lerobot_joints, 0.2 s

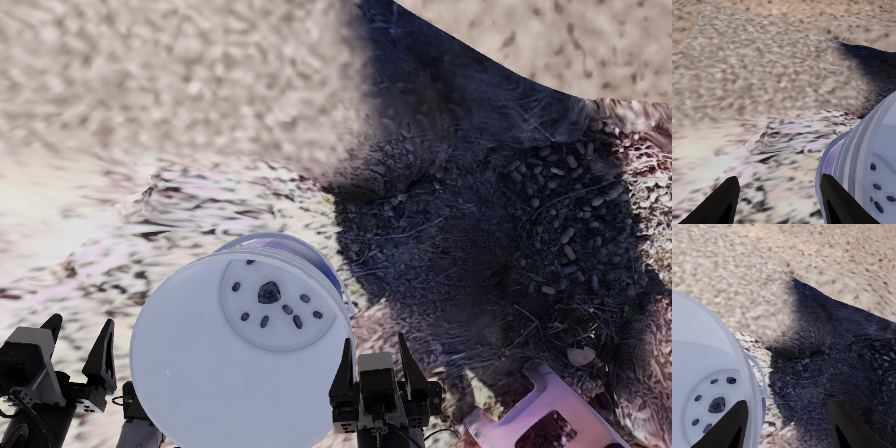R joints 31 66 104 -79 22 12, 243 -154 402, 78 5 -62, 12 -99 8, 60. L joints -8 65 101 -75 -1 1, 263 201 391, 77 -7 -63, -13 -99 -4, 60. Camera 428 -104 948, -7 -1 -100, 0 -100 1
{"right_j1.pos": 30.8, "right_j2.pos": 66.0, "right_j3.pos": 104.3, "right_j4.pos": -79.0, "right_j5.pos": 21.9, "right_j6.pos": 12.1, "right_grip.pos": 65, "left_j1.pos": -8.3, "left_j2.pos": 64.8, "left_j3.pos": 101.2, "left_j4.pos": -74.6, "left_j5.pos": -1.5, "left_j6.pos": 1.2, "left_grip.pos": 65}

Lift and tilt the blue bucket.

{"right_j1.pos": 44.7, "right_j2.pos": 64.6, "right_j3.pos": 103.7, "right_j4.pos": -76.2, "right_j5.pos": 36.5, "right_j6.pos": 22.9, "right_grip.pos": 65, "left_j1.pos": -19.1, "left_j2.pos": 61.0, "left_j3.pos": 99.1, "left_j4.pos": -66.9, "left_j5.pos": -6.4, "left_j6.pos": -4.3, "left_grip.pos": 65}
